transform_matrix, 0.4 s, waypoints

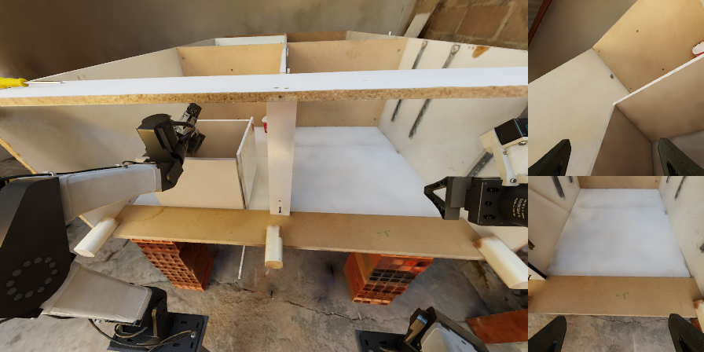R 189 -319 317, 84 2 -54, 2 -100 1, 92. L 453 317 329, 97 24 5, 22 -74 -64, 82. Camera -84 2 565, 77 9 -63, 9 -100 -4
right matrix: 0.542 0.024 0.840 0.189 0.020 -1.000 0.016 -0.319 0.840 0.008 -0.543 0.317; gripper: 0.092
left matrix: 0.117 0.218 0.969 0.453 -0.627 -0.740 0.243 0.317 0.770 -0.636 0.050 0.329; gripper: 0.082

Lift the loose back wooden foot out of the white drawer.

left matrix: 0.474 0.214 0.854 0.518 -0.234 -0.904 0.357 0.298 0.849 -0.369 -0.379 0.260; gripper: 0.080
